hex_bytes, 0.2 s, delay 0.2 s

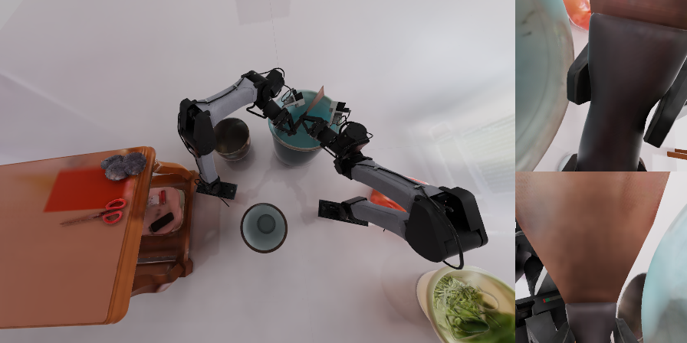R 130 483 359, -68 0 74, 35 88 33, 28. L 88 512 325, 69 48 -54, 11 -81 -58, 30. Camera 916, -10 95 30, 100 10 0

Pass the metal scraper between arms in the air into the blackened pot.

7FF7FA803800800800FFF7FD7F98017FF7FC7F9FFF
